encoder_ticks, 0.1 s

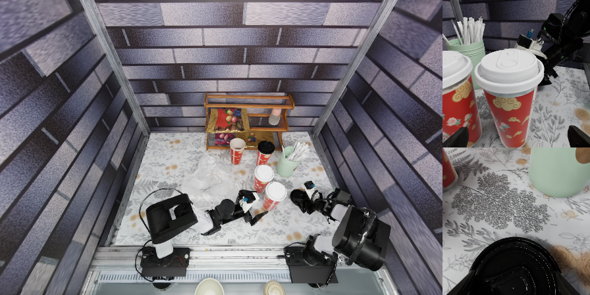R joints -35 76 19 -7 -46 -55, 254 -337 39, 67 41 -62, 51 -86 -1, 71. L joints -64 101 29 66 3 1, 184 -100 141, 38 -92 -11, -92 -38 -2, 94. Camera -125 69 899, 64 0 -77, 0 -100 0
1652,2914,2267,1971,1521,1420,71,1319,3198,2380,2799,2083,2060,94

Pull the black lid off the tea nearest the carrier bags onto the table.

1649,2935,2246,2007,1545,1416,69,1314,3197,2390,2796,2057,2043,95
